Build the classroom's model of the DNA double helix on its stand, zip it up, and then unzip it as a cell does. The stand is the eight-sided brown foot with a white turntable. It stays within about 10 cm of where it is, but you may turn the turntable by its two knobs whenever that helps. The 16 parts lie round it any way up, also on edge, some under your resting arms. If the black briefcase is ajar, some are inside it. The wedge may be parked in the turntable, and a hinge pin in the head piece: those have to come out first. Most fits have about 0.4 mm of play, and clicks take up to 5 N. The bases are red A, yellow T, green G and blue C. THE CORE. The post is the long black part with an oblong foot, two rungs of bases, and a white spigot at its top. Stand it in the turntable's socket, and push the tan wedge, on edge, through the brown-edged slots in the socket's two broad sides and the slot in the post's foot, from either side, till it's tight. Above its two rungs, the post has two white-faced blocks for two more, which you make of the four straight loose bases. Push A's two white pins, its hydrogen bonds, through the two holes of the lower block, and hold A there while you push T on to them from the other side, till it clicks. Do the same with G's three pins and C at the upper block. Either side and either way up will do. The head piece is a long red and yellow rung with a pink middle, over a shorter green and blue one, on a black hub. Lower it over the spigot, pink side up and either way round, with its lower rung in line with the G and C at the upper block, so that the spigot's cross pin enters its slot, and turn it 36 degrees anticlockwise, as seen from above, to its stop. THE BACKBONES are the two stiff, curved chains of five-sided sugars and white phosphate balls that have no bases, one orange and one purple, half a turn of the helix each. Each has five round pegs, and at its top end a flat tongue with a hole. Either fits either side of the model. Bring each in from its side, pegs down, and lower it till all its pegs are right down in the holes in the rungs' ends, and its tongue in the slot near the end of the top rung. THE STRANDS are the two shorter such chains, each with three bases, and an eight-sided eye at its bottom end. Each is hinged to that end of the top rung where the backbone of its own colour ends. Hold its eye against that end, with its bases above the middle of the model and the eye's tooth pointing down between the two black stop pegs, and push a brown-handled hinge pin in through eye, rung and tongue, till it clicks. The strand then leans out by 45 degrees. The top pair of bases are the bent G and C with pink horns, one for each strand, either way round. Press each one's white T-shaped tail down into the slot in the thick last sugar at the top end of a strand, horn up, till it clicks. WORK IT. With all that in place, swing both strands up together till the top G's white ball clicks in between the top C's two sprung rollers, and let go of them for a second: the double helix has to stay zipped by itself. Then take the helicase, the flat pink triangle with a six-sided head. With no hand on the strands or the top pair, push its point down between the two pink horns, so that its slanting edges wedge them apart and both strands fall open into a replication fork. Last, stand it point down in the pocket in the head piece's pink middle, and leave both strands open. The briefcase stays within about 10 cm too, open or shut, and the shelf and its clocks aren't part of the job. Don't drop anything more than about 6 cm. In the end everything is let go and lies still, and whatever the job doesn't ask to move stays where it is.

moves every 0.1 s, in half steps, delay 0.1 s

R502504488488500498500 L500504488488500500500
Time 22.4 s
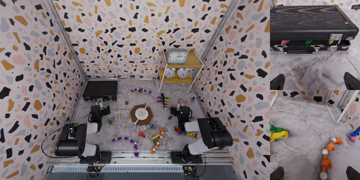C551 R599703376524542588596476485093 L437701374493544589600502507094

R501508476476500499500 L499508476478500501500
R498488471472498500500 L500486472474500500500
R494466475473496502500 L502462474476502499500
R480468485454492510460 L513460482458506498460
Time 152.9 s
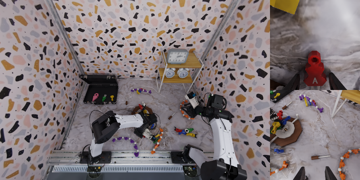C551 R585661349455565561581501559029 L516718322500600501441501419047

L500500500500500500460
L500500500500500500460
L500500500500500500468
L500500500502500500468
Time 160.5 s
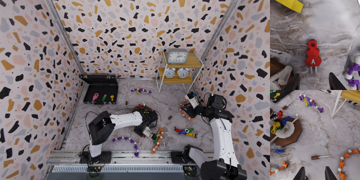C551 R585661349455565561581501559029 L515708322500600501441501420047

L500492502
L498496502
hold
hold
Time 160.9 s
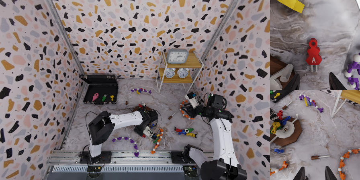C551 R585661349455565561581501559029 L515707322500600501440500420047

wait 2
L510514503503500494500
L517528507505500493500
L519536509505500491500
L509542505503498496500
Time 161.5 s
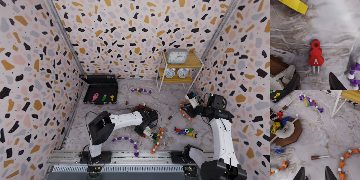C551 R585661349455565561581501559029 L516708322502600502440503420047

L502544502
L498542500
L494536497498500502500
L496532497
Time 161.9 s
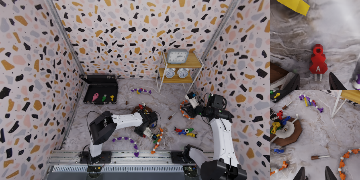C551 R585661349455565561581501559029 L517712323503600503440504420047

L495532495497500504500
L493534493
L491532495
L493524495
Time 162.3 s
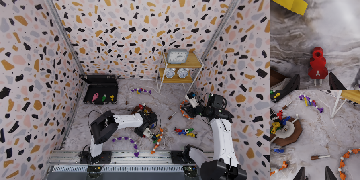C551 R585661349455565561581501559029 L517715322502600502440503420047

L494518497
L496516497
L494516497
L495516495
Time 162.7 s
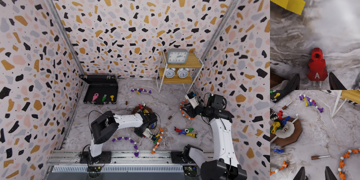C551 R585661349455565561581501559029 L516716322502600502440503420047

L495514495
L498510498
hold
hold
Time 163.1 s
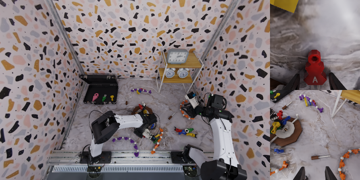C551 R585661349455565561581501559029 L516718322501600502440502420047

hold
hold
hold
L498500498498498500460
L498500498498498500460
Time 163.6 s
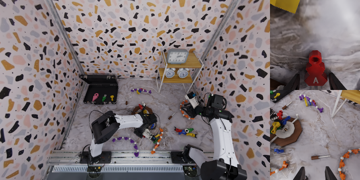C551 R585661349455565561581501559029 L516718322501600502440502420040

L498498498498500500468
L500500498500500500468
L500500498500500500468
L493484495497500504490
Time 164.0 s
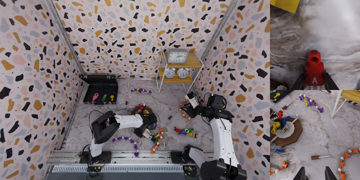C551 R585661349455565561581501559029 L516718322501600502440502420033

L485470492495500507490
L489454494497500506490
L500442498
L511432506503500494490
L513428508503500490490
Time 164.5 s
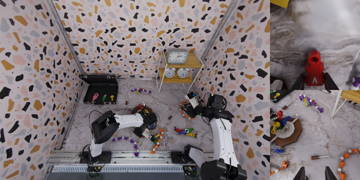C551 R585661349455565561581501559029 L514715321497600500440498420033

L509438505503500490490
L508452503503500492490
L506466501503500494490
L508470501
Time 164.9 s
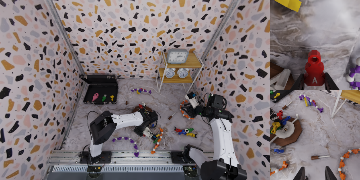C551 R585661349455565561581501559029 L515710321498600500440499420033

L510470503503500494490
L509472505503500494490
L509474505503500492490
L506482503
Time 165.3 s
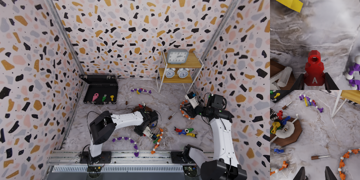C551 R585661349455565561581501559029 L515708322499600501440500420033

L502490500
hold
hold
hold
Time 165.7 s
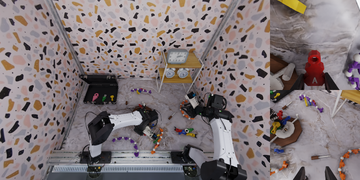C551 R585661349455565561581501559029 L516706322501600501440502420033

L510514503502500498490
L517526509505500495490
L513536508503500494490
L505548505
L496554499499500504490
L494552497
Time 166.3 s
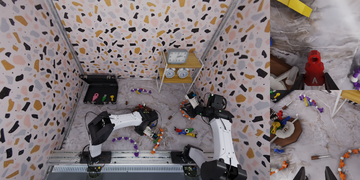C551 R585661349455565561581501559029 L517709323504600503440505420033

L494550499
L492544499497498506490
L492542499497498506490
L492542497497500508490
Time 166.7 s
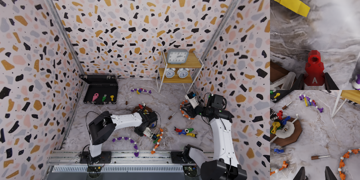C551 R585661349455565561581501559029 L517712323504600503440505420033

L491544495497500508490
L487548494497500508490
L487542494497500508490
L488536496497500508490
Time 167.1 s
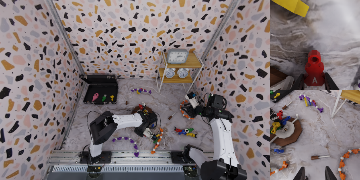C551 R585661349455565561581501559029 L517714322503600503440504420033

L492530497497500506490
L492528497497500506490
L492528497
L492528497497500506490
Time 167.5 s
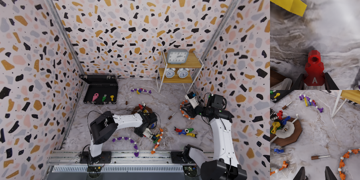C551 R585661349455565561581501559029 L517715322503600502440504420033

L492524497
L494514497
L498504500
hold
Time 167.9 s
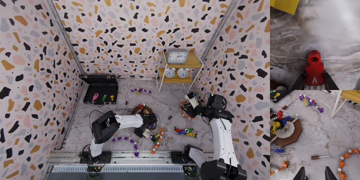C551 R585661349455565561581501559029 L516718322501600501440501420033

hold
L500502500500500500516
L500502500500500500516
L500502500500500500514
hold
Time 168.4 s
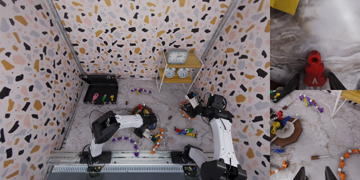C551 R585661349455565561581501559029 L516718322501600501440502420047

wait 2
L498484498503500496500
L500466498503500492500
L500456500506500489500
L504442503508500485500
L504440503509500483500
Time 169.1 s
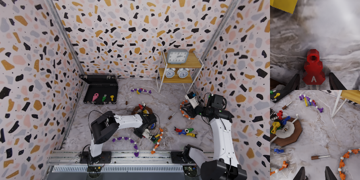C551 R585661349455565561581501559029 L516716322504600503440504420047

L502446500508500485500
L494452497505500491500
L489454494503500492500
L488464496499500504500
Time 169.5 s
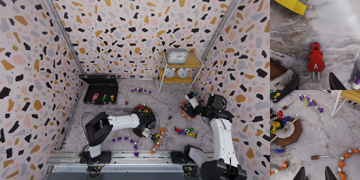C551 R585661349455565561581501559029 L516710322509599505441509420047

L491472495494500513500
L498478500494500515500
L503486505494498515500
L496492501496498512500
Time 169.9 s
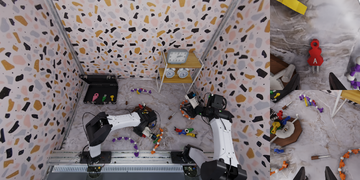C551 R585661349455565561581501559029 L516708322503600503440504420047

L494492499497498508500
L494488499
L498488502
L501488504
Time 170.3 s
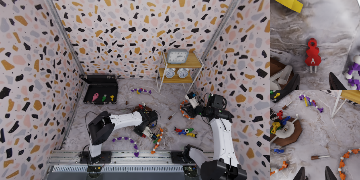C551 R585661349455565561581501559029 L515708321500600501440501420047

L503488505
L504490503
L500494502
hold
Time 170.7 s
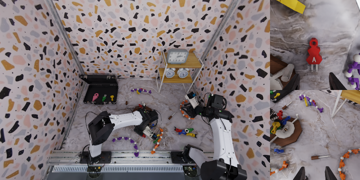C551 R585661349455565561581501559029 L516707322500600501440501420047

hold
hold
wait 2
L511516506505502495500
L519530509505502493500
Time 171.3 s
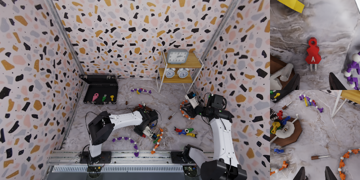C551 R585661349455565561581501559029 L515707321500600501441501419047

L523540511505502491500
L511546506
L502544500500502500500
L498538500
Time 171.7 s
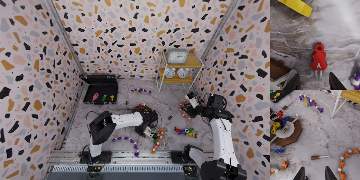C551 R585661349455565561581501559029 L517711323503600503441504419047

L498534500
L494532497
L493532495499504504500
L493532495
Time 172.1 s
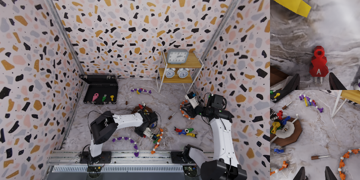C551 R585661349455565561581501559029 L517714323503600503441504419047

L493530495
L490524497
L494518497
L494514497
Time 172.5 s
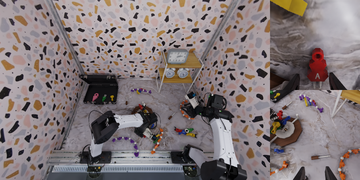C551 R585661349455565561581501559029 L517716322502600502441503419047

L494514497
L494514497
L494512497
L498508498
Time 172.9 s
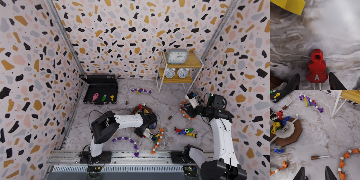C551 R585661349455565561581501559029 L516717322502600502441503419047

L500504500
hold
hold
hold
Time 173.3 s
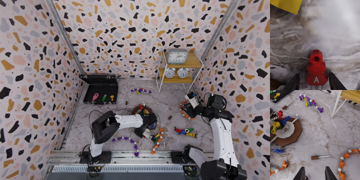C551 R585661349455565561581501559029 L516718322501600502440503420047

hold
L500500498498500500460
L500500498498500500460
L500500500498500500468
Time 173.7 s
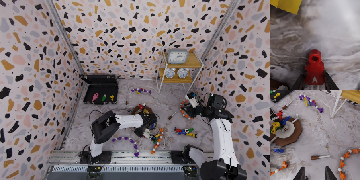C551 R585661349455565561581501559029 L516718322501600502440503420033

L500500498498500500468
L500500498498500500468
L493484495497498504490
L485470492495498507490
L489456494497498506490
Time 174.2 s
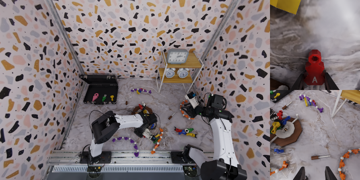C551 R585661349455565561581501559029 L515717322500600501440501420033

L500444498500498500490
L506438503501498496490
L510432503503500492490
L508440503503500492490
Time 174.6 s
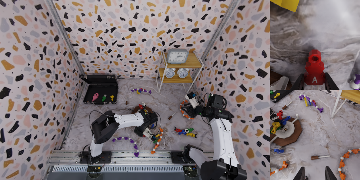C551 R585661349455565561581501559029 L515713322498600500440499420033

L504452501503498492490
L500464500503498494490
L502470500
L504470501503498494490
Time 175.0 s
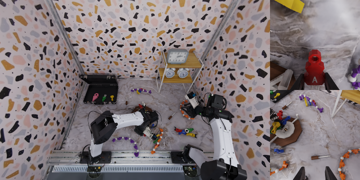C551 R585661349455565561581501559029 L516710322498600501440500420033

L504470501503500494490
L506474501503500494490
L504482501
L502492500
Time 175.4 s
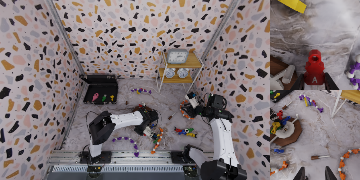C551 R585661349455565561581501559029 L516707322500600502440502420033

hold
hold
hold
hold
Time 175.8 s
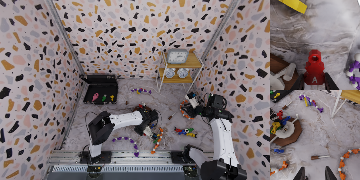C551 R585661349455565561581501559029 L516706322501600502440502420033

L510514503501500496490
L517524509503500492490
L515536506503500494490
L506548503
L496552497
L492552497497500504490
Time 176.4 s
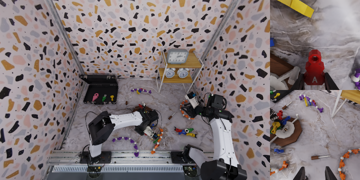C551 R585661349455565561581501559029 L518708323504600504440506420033

L492550497497498506490
L494542497497498506490
L492542497495498505490
L490542497495500505490
